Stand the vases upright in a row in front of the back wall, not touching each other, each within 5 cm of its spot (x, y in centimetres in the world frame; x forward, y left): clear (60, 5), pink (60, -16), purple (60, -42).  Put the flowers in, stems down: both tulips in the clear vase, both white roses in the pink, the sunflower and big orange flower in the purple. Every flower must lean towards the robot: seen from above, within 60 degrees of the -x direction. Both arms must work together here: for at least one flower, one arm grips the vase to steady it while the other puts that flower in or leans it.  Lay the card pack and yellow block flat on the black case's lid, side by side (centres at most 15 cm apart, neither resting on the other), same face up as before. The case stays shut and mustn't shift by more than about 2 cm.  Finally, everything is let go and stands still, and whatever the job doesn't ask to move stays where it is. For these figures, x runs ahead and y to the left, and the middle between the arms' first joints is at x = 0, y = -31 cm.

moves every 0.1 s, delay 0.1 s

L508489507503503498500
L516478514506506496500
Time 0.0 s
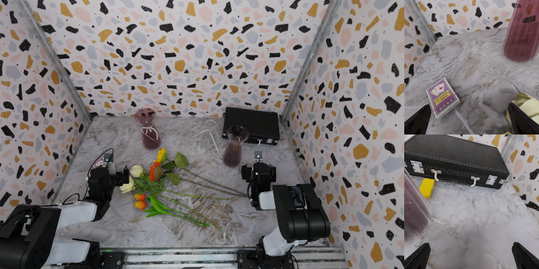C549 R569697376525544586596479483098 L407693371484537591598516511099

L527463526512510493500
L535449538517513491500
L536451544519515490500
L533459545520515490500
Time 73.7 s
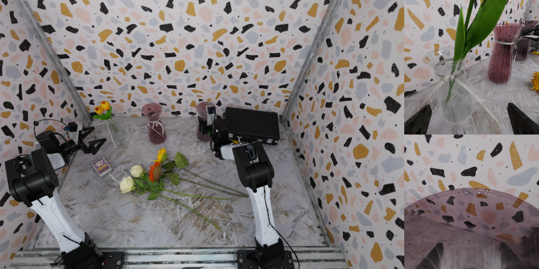C549 R508678437467509594594500533067 L384681408568509573573500432097

R501503500
R501503500
R500503500
R500503500
R500503500
R500503500
R500503500
R500503500
R500503500
R500503500
R500503500
R500503500
R500503500
R500503500
R500502500500500499532
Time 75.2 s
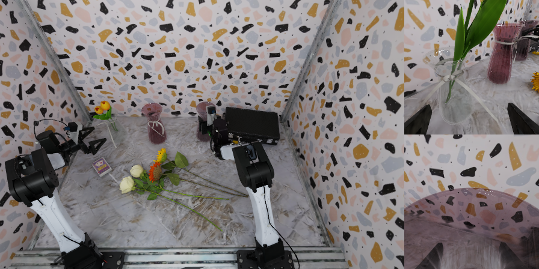C549 R508678437468508594595500533067 L384681408568509573573500432097

R500502500500500499532
R500503500499500499528
R500510499496500498500
R499512499495500498500
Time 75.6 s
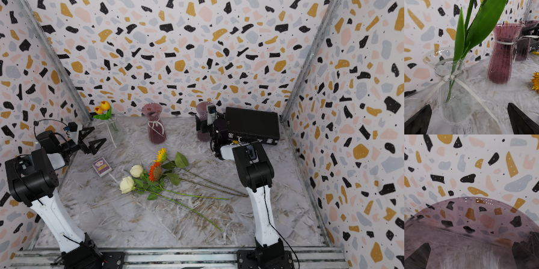C549 R509675437468504595595500532098 L384681408568509573573500432097

R499512499495500498500
R499512499495500498500
R504510486496500499500
R508507473
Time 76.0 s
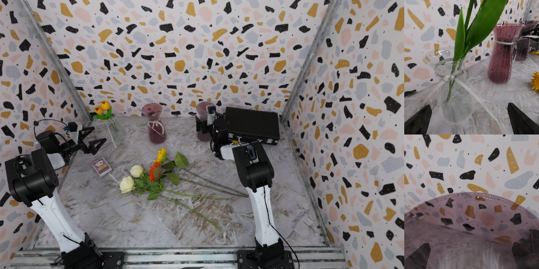C549 R509677437468507595595500532098 L384681408568509573573500432097

R513503460
R514481457504499501500
R510461467510499503500
R511456472508502504500
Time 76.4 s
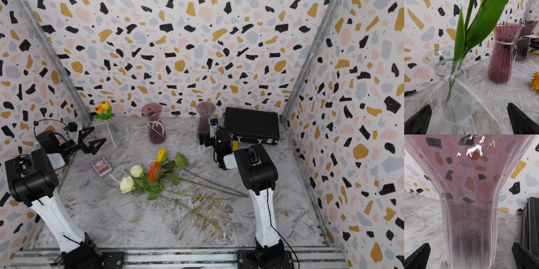C549 R513689425469520593595499532098 L384681408568509573573500432097

R514465473502504503500
R522482474494508502500
R527494479488510501500
R532507486483512501460
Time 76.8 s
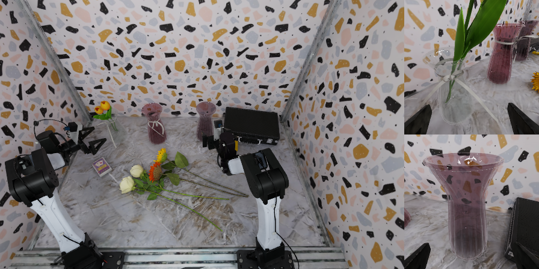C549 R517683416472520594596500528098 L384681408568509573573500432097

R536518488479513500460
R540524488477513500467
R543524488476514500487
R542520488477515500493
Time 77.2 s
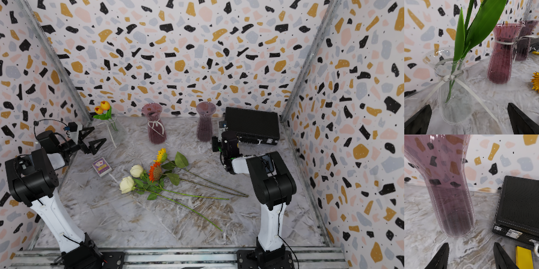C549 R526689413483540590598502518050 L384681408568509573573500432097

R539515488478514500500
R538511488480514500500
R537508488481513500500
R529504490486511501500
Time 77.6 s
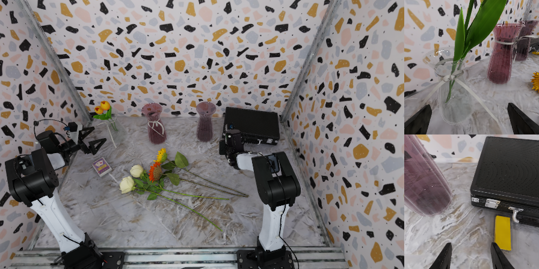C549 R536698409495561579600502505047 L384681408568509573573500432097

R524502493488510501500
R520502496489509501500
R519502499490509501500
R518504500491508500500
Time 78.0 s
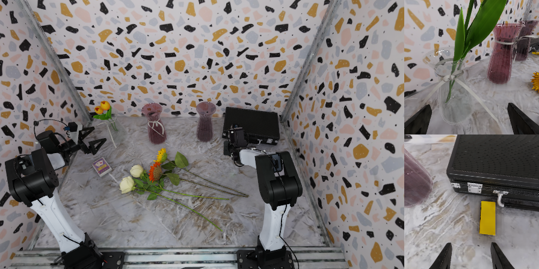C549 R542701407501571571600501497047 L384681408568509573573500432097

R515509498492507500500
R512512497493506500500
R510510500494505501500
R510507504496505501500
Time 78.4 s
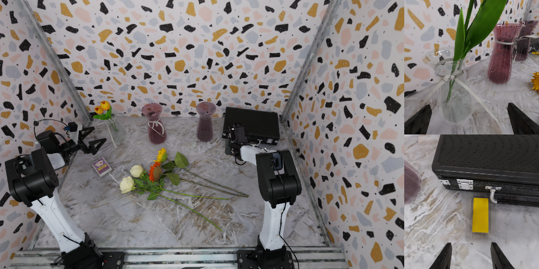C549 R545703407504576565600500493047 L384681408568509573573500432097

R509505507496506501500
R509506506496506501500
R508504504497505501500
R508502501498504501500
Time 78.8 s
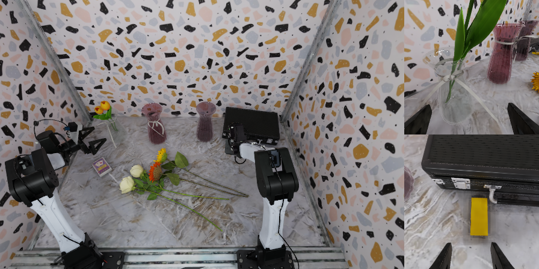C549 R546705408506578562600500491047 L384681408568509573573500432097

R508500501499504501500
R508499502500503501500
R507498502500503501500
R507498502500503501500
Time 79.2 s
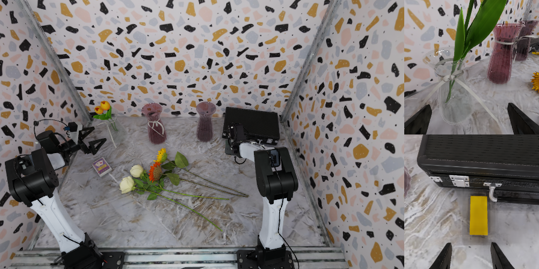C549 R546706408506579561600500491047 L384681408568509573573500432097

R506498502
R503499502
hold
hold
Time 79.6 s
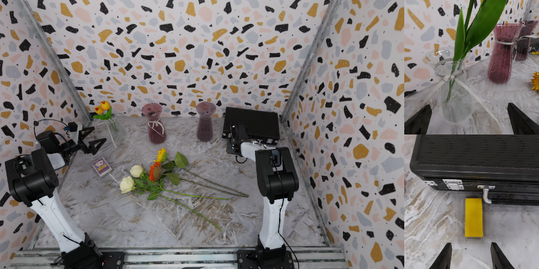C549 R548705409507579561599500488047 L384681408568509573573500432097

hold
hold
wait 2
R502505508
R504510515
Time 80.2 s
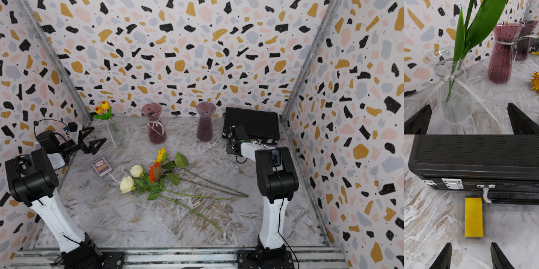C549 R548706409507579561599501488047 L384681408568509573573500432097

R505510515
R505511513
R502508512502498499500
R500505513503498499500
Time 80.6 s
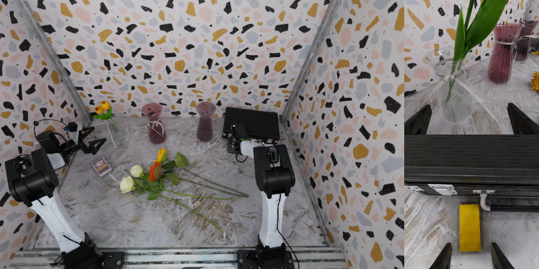C549 R550710412508580559599500486047 L384681408568509573573500432097

R499503512503498500500
R499502511503498500500
R500501511503498500500
R500502511503498500500
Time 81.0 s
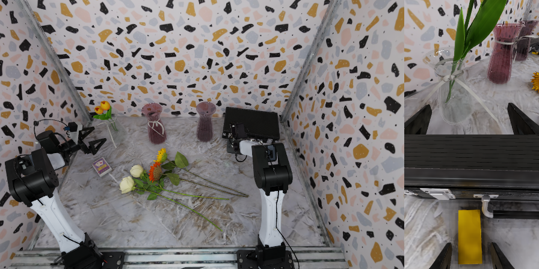C549 R550713414509580559599500486047 L384681408568509573573500432097

R500503511503498500500
R499503510502498500500
R498501508502497500500
R498498506503497500500
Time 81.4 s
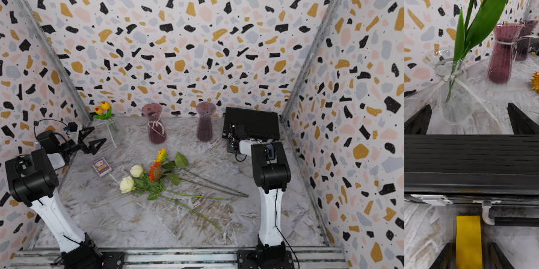C549 R550715416509580559599500486047 L384681408568509573573500432097

R498497505503497500500
R499497504502498500500
R499498503
R499498503
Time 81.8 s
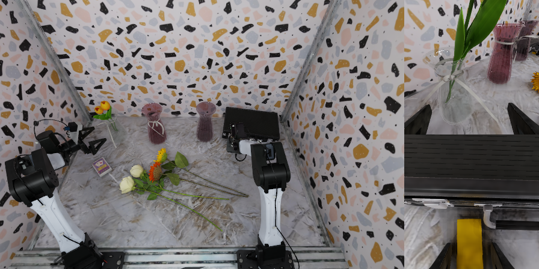C549 R550715417509580560599499486047 L384681408568509573573500432097

R499498503
R498498503
R498499502
hold
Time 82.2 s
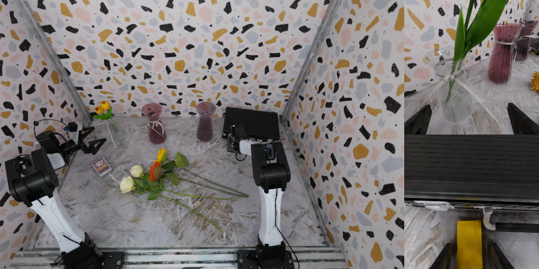C549 R550714417508579561599499488047 L384681408568509573573500432097

hold
hold
hold
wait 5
R500500499500500500460
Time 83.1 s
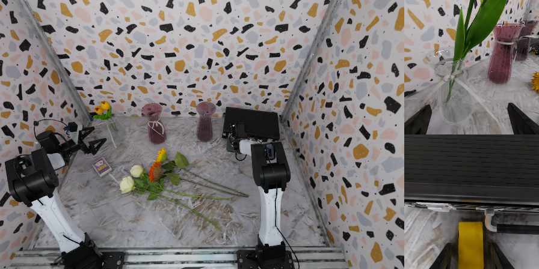C549 R550714418508579561599500488047 L384681408568509573573500432097

R500500499500500500460
R500500499500500500474
R500500499500500500475
R500501499500500500475
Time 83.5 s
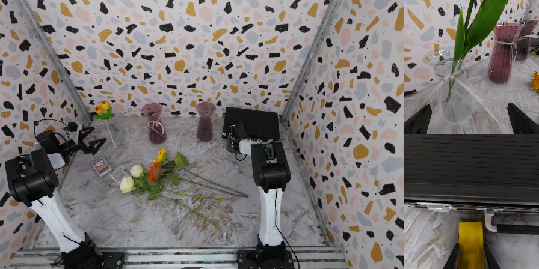C549 R550714418508579561599500488026 L384681408568509573573500432097

R498499490
R497498481
R496489476
R497481472
